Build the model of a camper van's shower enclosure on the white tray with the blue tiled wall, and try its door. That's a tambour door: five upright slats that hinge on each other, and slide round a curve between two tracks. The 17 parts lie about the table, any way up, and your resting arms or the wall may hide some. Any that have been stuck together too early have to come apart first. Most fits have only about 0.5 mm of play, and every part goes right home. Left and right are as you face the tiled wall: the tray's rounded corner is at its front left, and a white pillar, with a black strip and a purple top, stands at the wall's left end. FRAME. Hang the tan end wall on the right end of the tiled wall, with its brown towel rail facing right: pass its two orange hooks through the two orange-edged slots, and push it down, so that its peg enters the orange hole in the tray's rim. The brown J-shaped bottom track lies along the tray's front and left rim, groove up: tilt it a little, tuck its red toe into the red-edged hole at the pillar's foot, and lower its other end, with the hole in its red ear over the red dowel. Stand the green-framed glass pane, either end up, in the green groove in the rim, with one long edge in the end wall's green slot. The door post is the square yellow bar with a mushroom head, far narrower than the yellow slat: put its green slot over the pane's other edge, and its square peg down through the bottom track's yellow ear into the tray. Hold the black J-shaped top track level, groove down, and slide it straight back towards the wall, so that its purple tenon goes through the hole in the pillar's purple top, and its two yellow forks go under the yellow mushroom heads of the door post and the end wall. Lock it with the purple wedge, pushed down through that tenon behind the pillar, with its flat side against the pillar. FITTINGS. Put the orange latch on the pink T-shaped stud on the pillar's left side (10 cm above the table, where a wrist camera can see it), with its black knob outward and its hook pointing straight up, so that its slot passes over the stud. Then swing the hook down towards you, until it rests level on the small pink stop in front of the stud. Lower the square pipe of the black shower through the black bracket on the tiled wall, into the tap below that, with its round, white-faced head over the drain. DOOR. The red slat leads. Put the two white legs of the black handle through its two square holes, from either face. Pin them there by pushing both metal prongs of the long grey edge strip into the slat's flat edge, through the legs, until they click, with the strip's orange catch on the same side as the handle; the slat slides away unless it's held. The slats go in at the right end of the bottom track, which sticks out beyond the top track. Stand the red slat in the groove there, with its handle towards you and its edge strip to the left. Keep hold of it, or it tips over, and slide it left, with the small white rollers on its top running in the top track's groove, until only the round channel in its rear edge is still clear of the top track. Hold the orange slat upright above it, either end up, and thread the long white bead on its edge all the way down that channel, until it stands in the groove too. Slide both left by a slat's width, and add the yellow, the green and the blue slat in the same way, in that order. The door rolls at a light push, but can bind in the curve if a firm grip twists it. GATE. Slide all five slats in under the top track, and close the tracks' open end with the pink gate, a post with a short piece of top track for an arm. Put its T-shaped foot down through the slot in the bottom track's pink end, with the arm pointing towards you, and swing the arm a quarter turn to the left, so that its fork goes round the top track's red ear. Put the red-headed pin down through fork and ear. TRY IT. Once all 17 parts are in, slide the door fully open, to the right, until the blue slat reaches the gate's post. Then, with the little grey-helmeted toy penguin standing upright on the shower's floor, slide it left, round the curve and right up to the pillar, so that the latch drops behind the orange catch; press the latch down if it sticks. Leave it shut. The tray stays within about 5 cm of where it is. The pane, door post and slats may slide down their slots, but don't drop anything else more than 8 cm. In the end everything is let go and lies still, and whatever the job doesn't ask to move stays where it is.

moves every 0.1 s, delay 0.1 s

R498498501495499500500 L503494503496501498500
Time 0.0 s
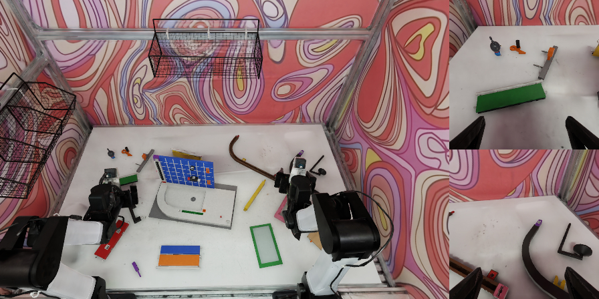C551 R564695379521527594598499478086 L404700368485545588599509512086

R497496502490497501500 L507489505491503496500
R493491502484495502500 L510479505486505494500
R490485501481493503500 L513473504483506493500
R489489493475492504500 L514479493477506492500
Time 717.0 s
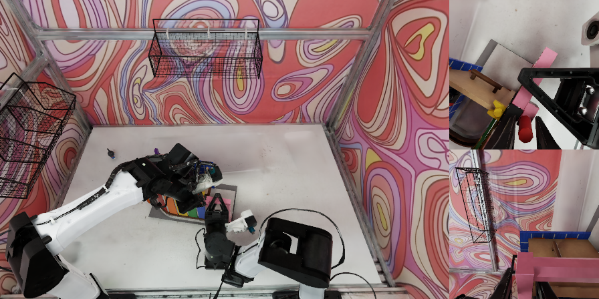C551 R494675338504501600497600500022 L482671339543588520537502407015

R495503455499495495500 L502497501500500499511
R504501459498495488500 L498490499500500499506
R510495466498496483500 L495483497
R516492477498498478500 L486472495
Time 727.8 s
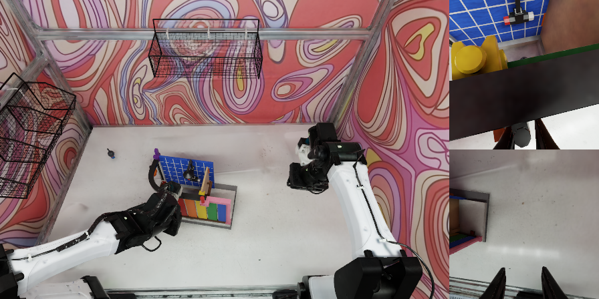C551 R553661348485594532599517496036 L460692338522577560593503463018

L503488506503499498500
L503488506503499498500
L503488506503499498500
L503488506503499498500
L503490505
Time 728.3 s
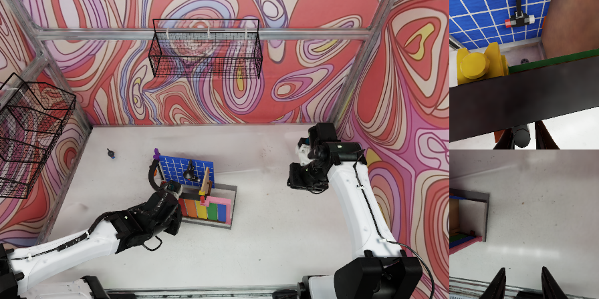C551 R553661348485594532599517496036 L460691338521577560593503463018

L502493503
L503494503
L503495502
L502496502
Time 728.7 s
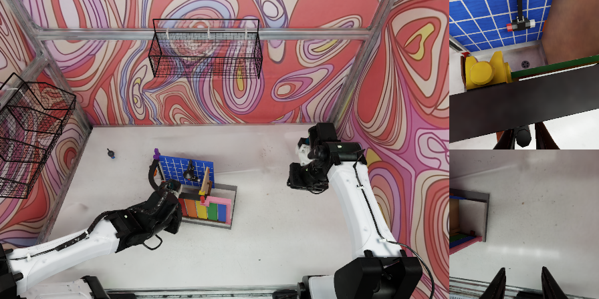C551 R553661348485594532599517496036 L460689339521576561593503464018

L502496502
L502497501
L503497501
L503497501
L502497501
L502497501
L502497501
L502497501
L502497501
L502498501
L502498501
L502498501
L502498501
L502498501
L502499501
L502498501
L502499501
L502499501
L501499501
L498498502501500499505
L495497504501499499505
L494493499
L492492492
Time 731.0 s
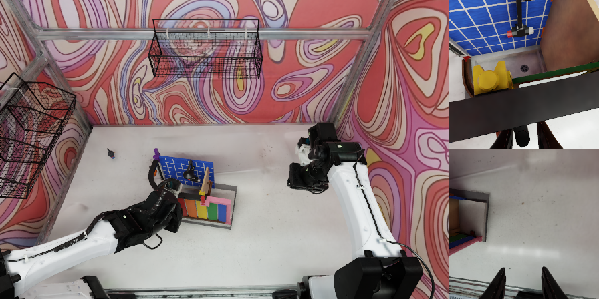C551 R553661348485594532599517496036 L460687340524573564593501464023

L489487483
L485484477497500503500
L474479478491500505500
L459480481485499508500
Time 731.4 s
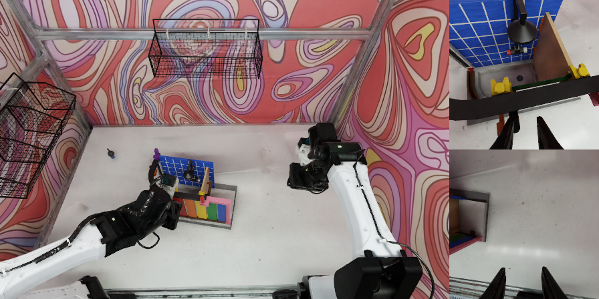C551 R553661348485594532599517496036 L461670338533565569593493463023

L447487495483498516507
L444494504482499523507
L450511509481501528507
L457524511480503530500
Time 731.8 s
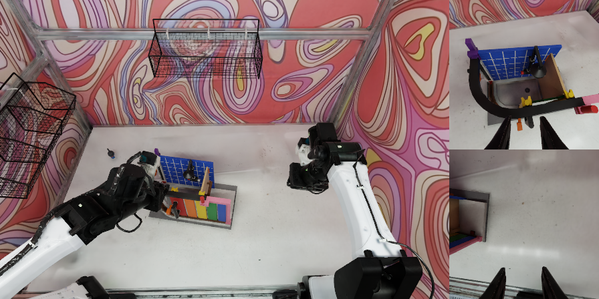C551 R553661348485594532599517496036 L451654346526565571595496468031

L461533510480504530500
L462535512480505529500
L463531515481506527500
L463530516481506526500
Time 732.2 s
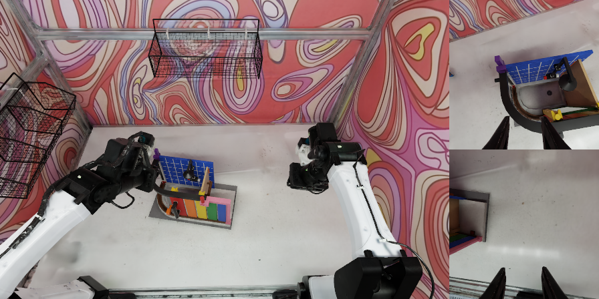C551 R553661348485594532599517496036 L442653359513573568593514467032

L464532516480507525507
L464535515479508525507
L465537515478508524500
L465540514477510524500
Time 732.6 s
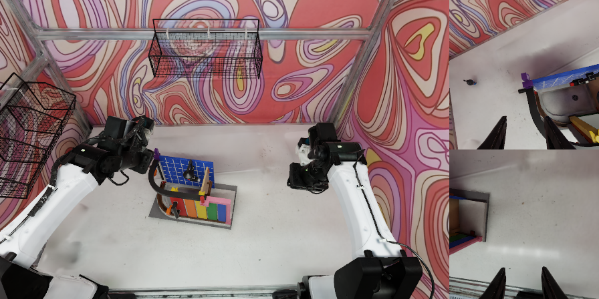C551 R553661348485594532599517496036 L435652372503576565588529463039

L465542513476511524500
L468542505477510522500
L469545502475512523505
L468547500474513524505
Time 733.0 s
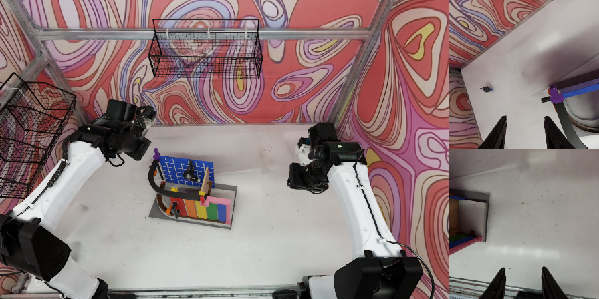C551 R553661348485594532599517496036 L430655382497579561580538454041

L465548502473513526505
L462551500472513528500
L462551496471514528500
L461549494471514528500
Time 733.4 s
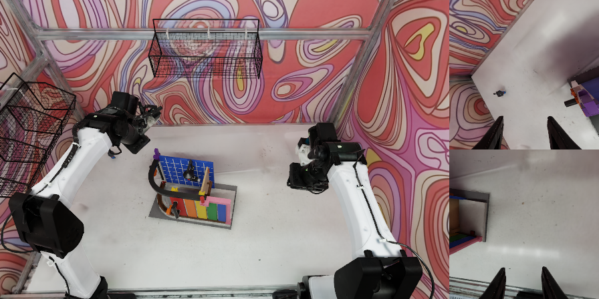C551 R553661348485594532599517496036 L424661392487583554563549440045

L461547492470514527500
L460547491470514527500
L461547490469515526505
L461548488468515525505
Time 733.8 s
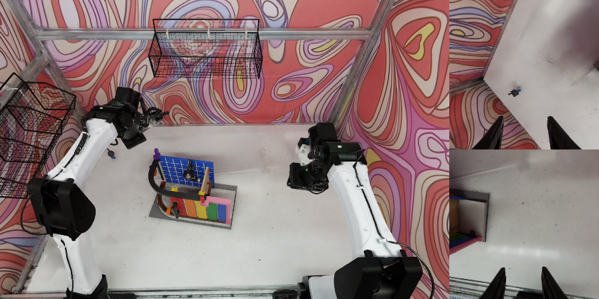C551 R553661348485594532599517496036 L417666400476584549543554428049

L462547488468515525500
L462547486467515525500
L463548485467515524500
L463548485466515524500
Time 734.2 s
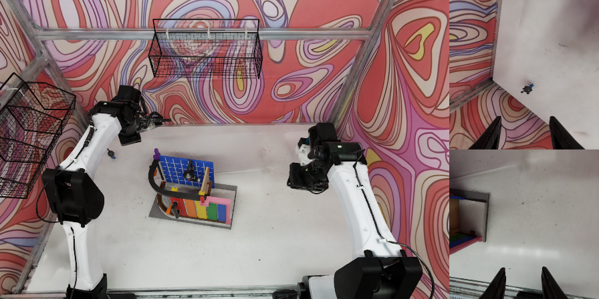C551 R553661348485594532599517496036 L412670405468583545524553419050

L462548485466515523500
L462548485466516523500
L461549484465516523500
L461549484464516523500
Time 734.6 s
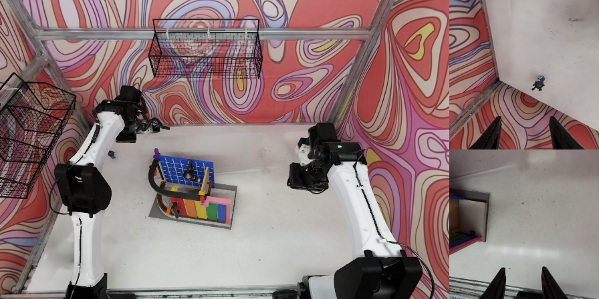C551 R553661348485594532599517496036 L404676412458581540499544410050

L460551485464515522500
L461553483464514521500
L467548477467510517500
L471547474469508514500
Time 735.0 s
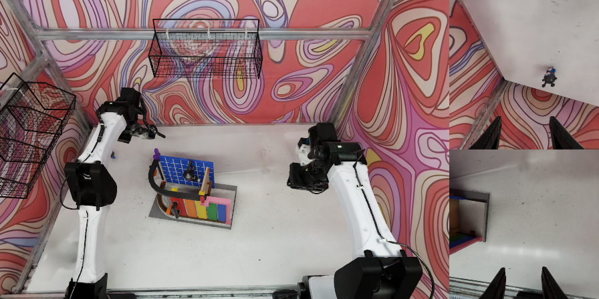C551 R553661348485594532599517496036 L397683416451579537483533407050

L474543474472506512500
L475542475474505510500
L476544476475503509500
L477546475476502508500
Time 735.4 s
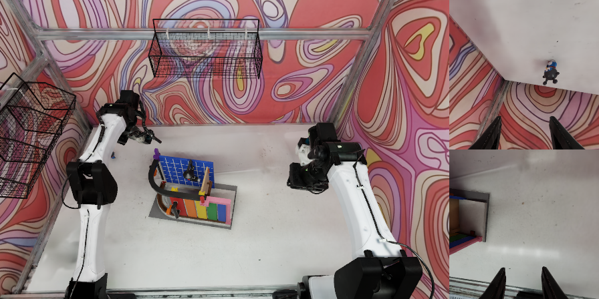C551 R553661348485594532599517496036 L394685417447577536475526407050

L479547474476501507500
L481545474476501507500
L481545473476501507500
L481547473475501506500
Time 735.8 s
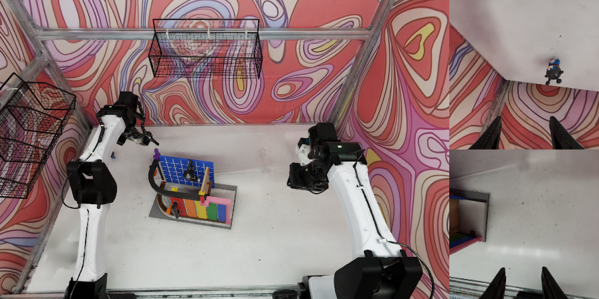C551 R553661348485594532599517496036 L392687418446576535472523407050

L482543472477500506500
L483541471477499505500
L485537471478498504500
L486538470478498504500
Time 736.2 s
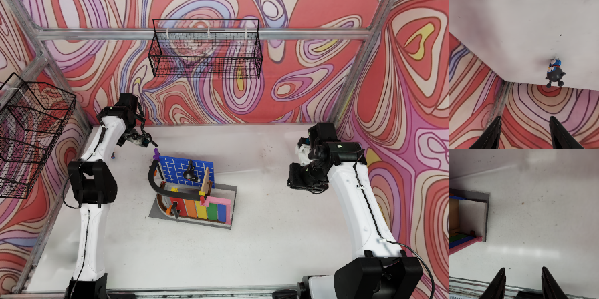C551 R553661348485594532599517496036 L391689420445576536470522407050

L486538468478498504500
L486538466477498504500
L488535468478498503500
L492525473482499502500
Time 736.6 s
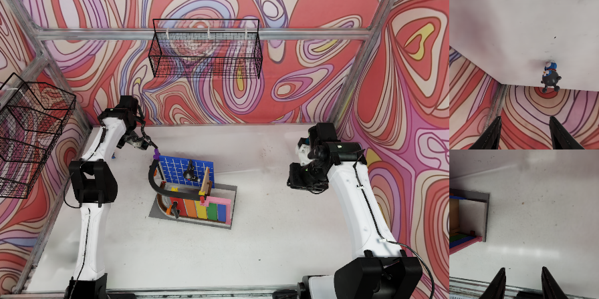C551 R553661348485594532599517496036 L388696416443577527471512405050

L497514478487500501500
L500502484492500501500
L501497488494500500500
L502494491497500500500
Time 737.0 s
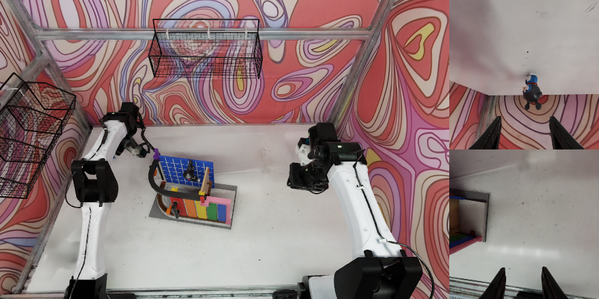C551 R553661348485594532599517496036 L387700412442579519472503404050

L502493496
L502495499
L502494500
L502494501
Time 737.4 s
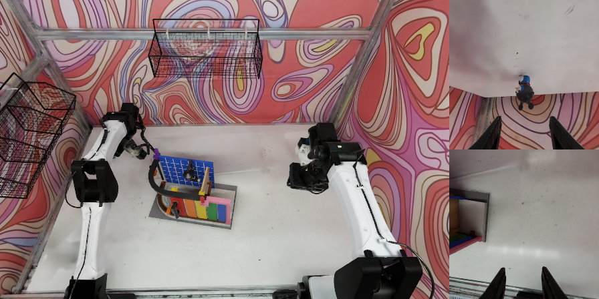C551 R553661348485594532599517496036 L387700411442579518472501404050

L502494501
L502494501
L501494501
L501496501
hold
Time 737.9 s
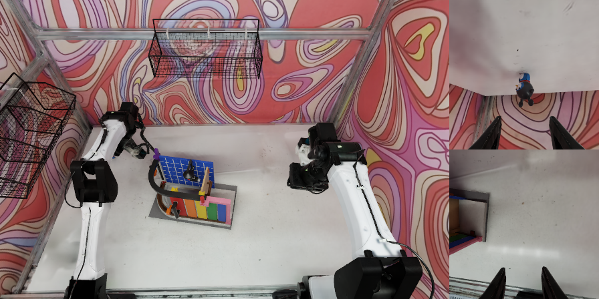C551 R553661348485594532599517496036 L387698411442579519472502404050

hold
L500502500
hold
hold
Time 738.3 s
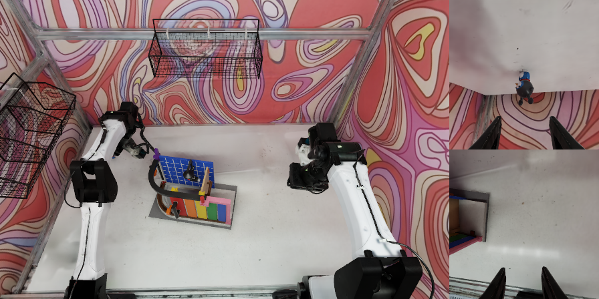C551 R553661348485594532599517496036 L387698411442579518472501404050

L500499502
L500499502
L500499502
hold
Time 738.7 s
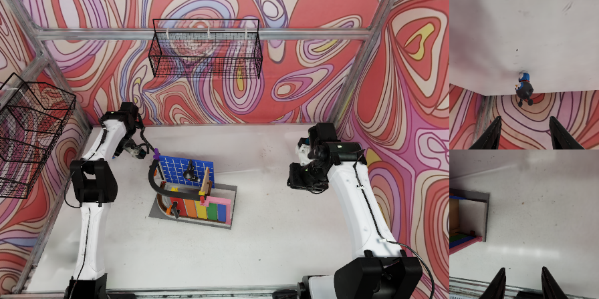C551 R553661348485594532599517496036 L387698411442579519472502404050

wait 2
L497505502
L494512504
L491518504500501500495
L489522504499501500495
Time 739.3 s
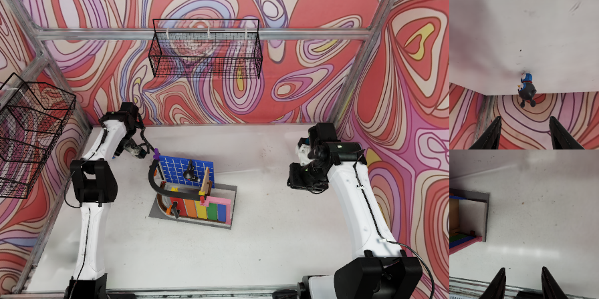C551 R553661348485594532599517496036 L387700412442579520472503404048

L488517503
L488513504
L489515503
L491516501
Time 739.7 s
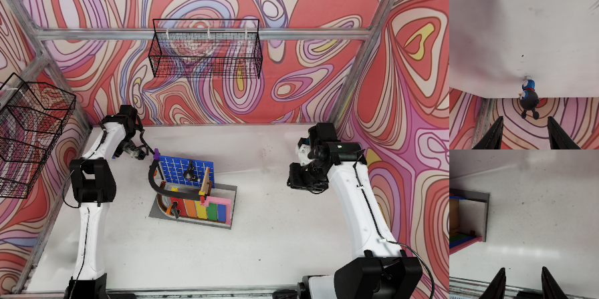C551 R553661348485594532599517496036 L384703413441578521472504404046

L492515501
L492517500
L492519499497501499500
L491521498496501499500
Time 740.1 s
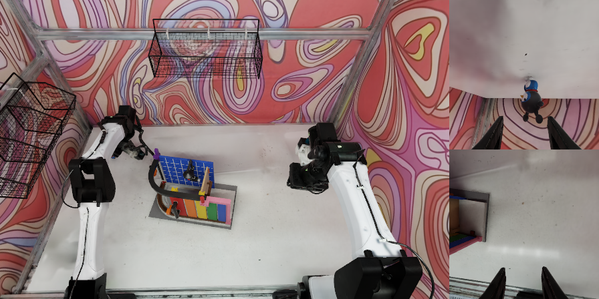C551 R553661348485594532599517496036 L383704414441578522472505404046

L491521499496500499500
L492519500497500499500
L494518500497501499495
L495518500497501499495
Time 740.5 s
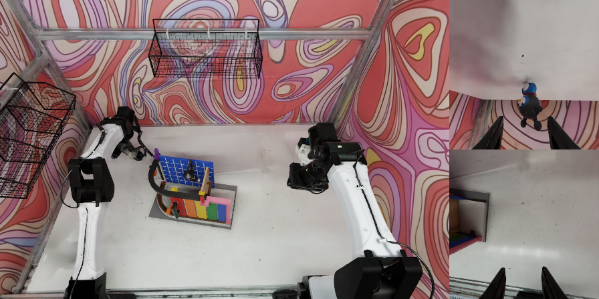C551 R553661348485594532599517496036 L382705414441578522472506404043

L496519499496501499492
L496519497495501499492
L496519497495501499492
L496519497495500499492
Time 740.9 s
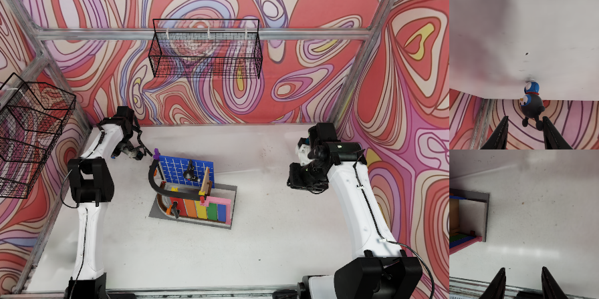C551 R553661348485594532599517496036 L381705414441578522471506404032

L498518497496500499492
L500514498497500499492
L501505499499501500492
L502503499499501499492
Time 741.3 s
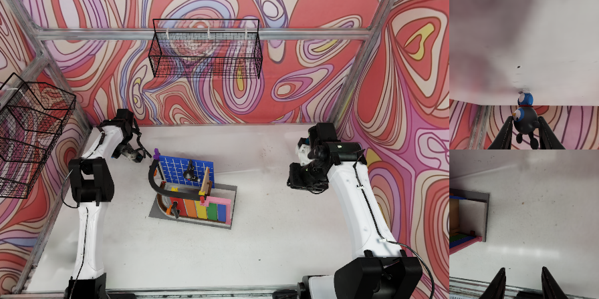C551 R553661348485594532599517496036 L380709414441579520471503404025

L502503499499500499495
L502503498499500499506
L501503498
L501503498
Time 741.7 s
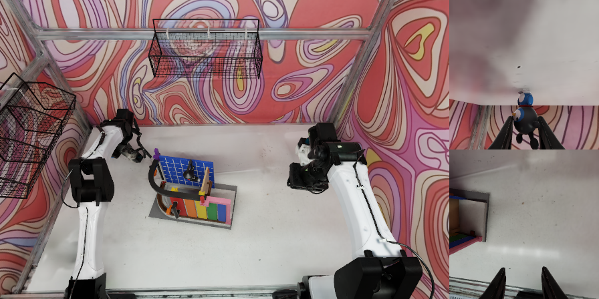C551 R553661348485594532599517496036 L380709414441578520471503404025

L501503498
L501503498
L501503498
L501503498
L501503498
L501503498
L501503499
L501502499
L501502499
L501502499
L501502499
L501502499499500500514
L501502499500500500506
hold
L498492503503499502500
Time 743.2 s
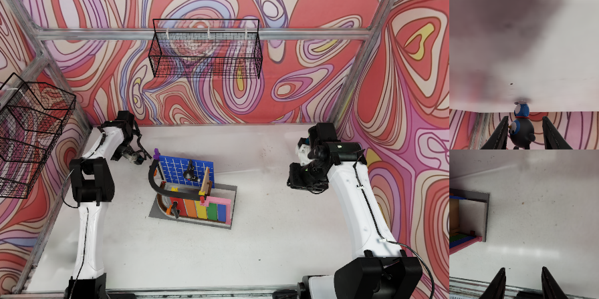C551 R553661348485594532599517496036 L382713412444581516471499404031

L497485507505499503500
L497485508505499503500
L497485508505499503500
L496489507504500503500
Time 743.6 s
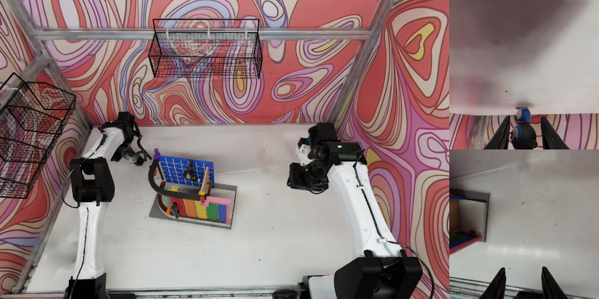C551 R553661348485594532599517496036 L381711413444581518471501404031

L495496504
L496499502501500501495
L497500501500500501495
L497500500500500501492
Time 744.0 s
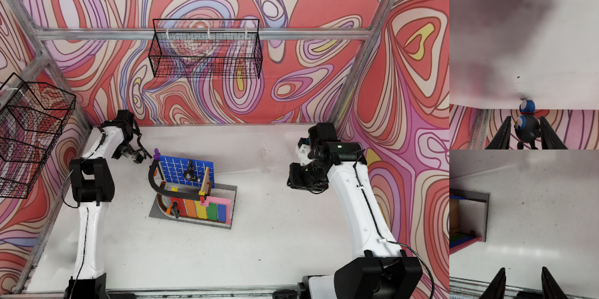C551 R553661348485594532599517496036 L381710414443579520471503404027

L497500500500500501492
L497500500500500501492
L497500499499500501495
L497500499499500501495
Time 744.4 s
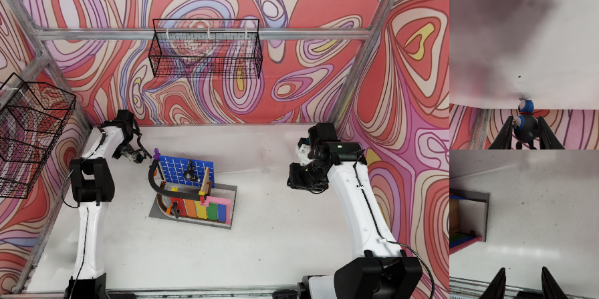C551 R553661348485594532599517496036 L381710414442579520471503404025

L497500499499500500506
L498500499
L498501499
hold
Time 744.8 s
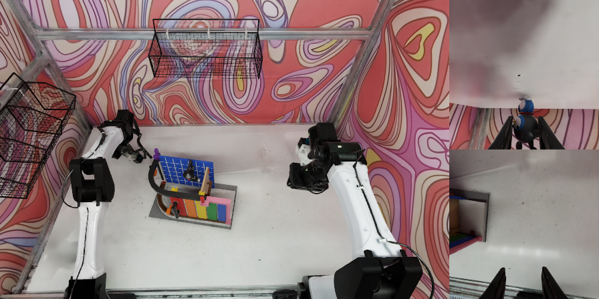C551 R553661348485594532599517496036 L380710414442579520471503404025

hold
hold
hold
L501502500
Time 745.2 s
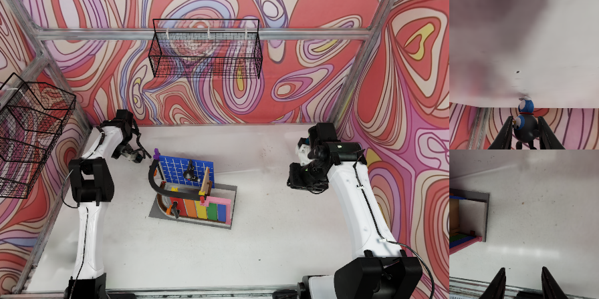C551 R553661348485594532599517496036 L380710414442579520472503404025

L501502500
hold
hold
hold
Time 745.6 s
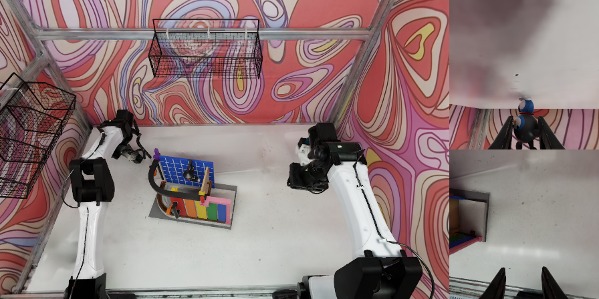C551 R553661348485594532599517496036 L380710414442579519472502404025

hold
L503494500
L506488500
L510480498
L513477496
L518474491502498497500
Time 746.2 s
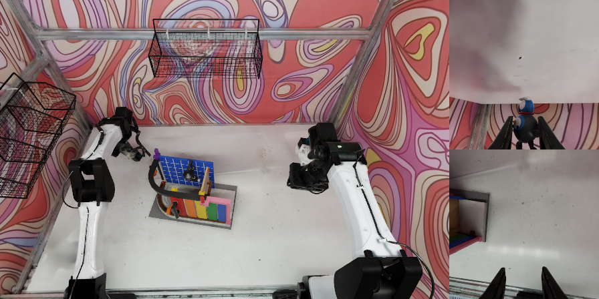C551 R553661348485594532599517496036 L380706414442579519471502404025

L522469489504494495500
L525469487508489490500
L525466487512485487500
L520471485514481485500
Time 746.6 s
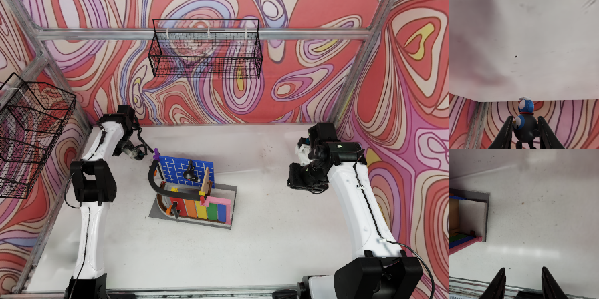C551 R553661348485594532599517496036 L385703411445582516478505402025

L517474484514479484500
L517478483514478483500
L517482484514477483500
L516485484513476483500
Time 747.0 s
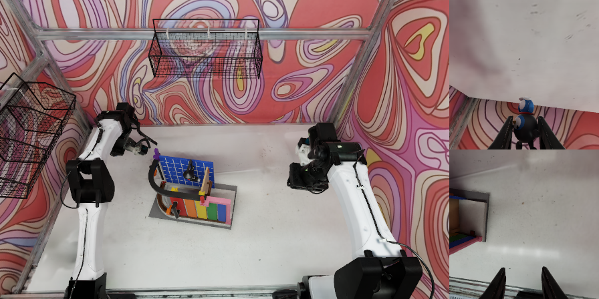C551 R553661348485594532599517496036 L390700406454588514502517401025

L515484487513476483500
L515484487513475483500
L514484486512475484500
L513484485512474484500
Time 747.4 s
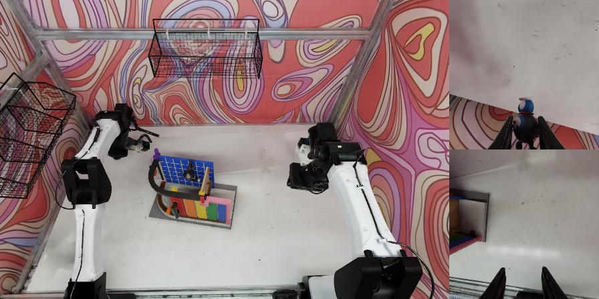C551 R553661348485594532599517496036 L392700403462592512523522405025

L514484486512474484500
L514484487511474484500
L514484489512474484500
L514484490511473484500
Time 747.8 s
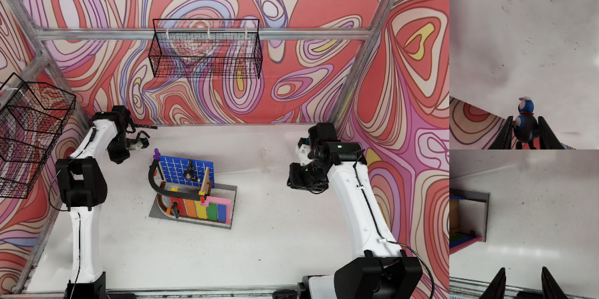C551 R553661348485594532599517496036 L395700399470595509546523414025

L514485488510473484500
L514484490510473485500
L515485488509473485500
L515484490509473485500
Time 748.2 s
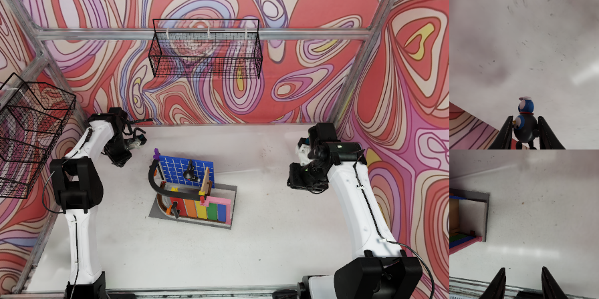C551 R553661348485594532599517496036 L398700394481598506570518431025

L515484490509473485500
L514484490509472485500
L514485490508472486500
L515485491507472486500
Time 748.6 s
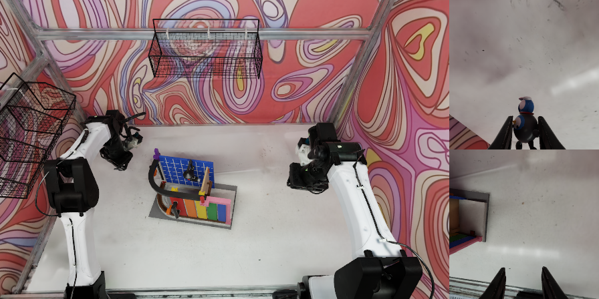C551 R553661348485594532599517496036 L400700390489599505585512449025

L515485492507473486500
L515486490506473485500
L515485490505472485500
L514485490505472486500
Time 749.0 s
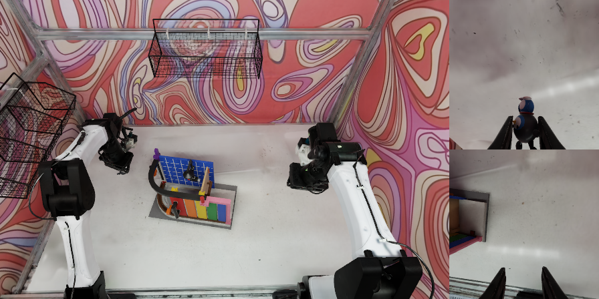C551 R553661348485594532599517496036 L402700386498600504596503472025

L515485491504472486500
L516486490503473486500
L515485490503473486500
L515486490502472486500
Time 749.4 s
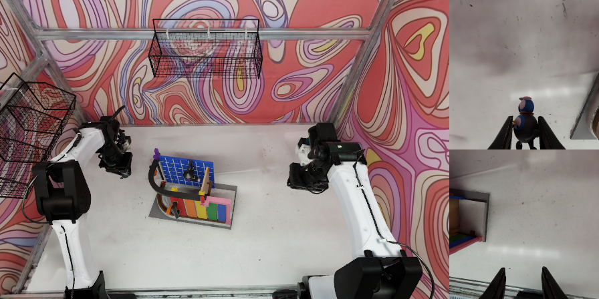C551 R553661348485594532599517496036 L405700381508600503600492499025

L515485489502472486500
L515485490501472486500
L515486490500473486500
L515486490500473486500
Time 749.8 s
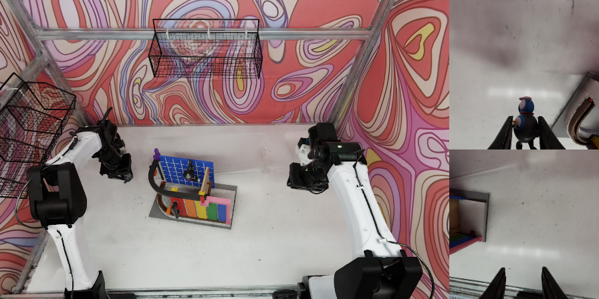C551 R553661348485594532599517496036 L407700377516599503596483522025

L515487489499473486500
L515487488498473486500
L515486489498473487500
L515486489498474487500
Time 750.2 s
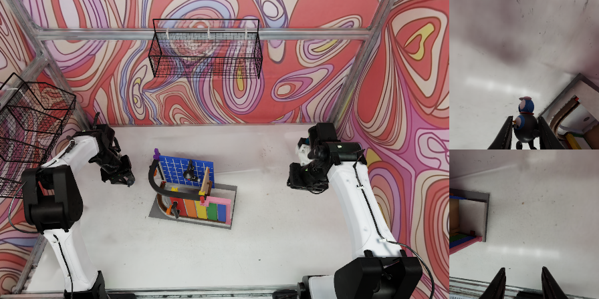C551 R553661348485594532599517496036 L410700373525597503586476546025

L515486489497474487500
L515486489496474486500
L515487489496474486500
L515488488495474486500
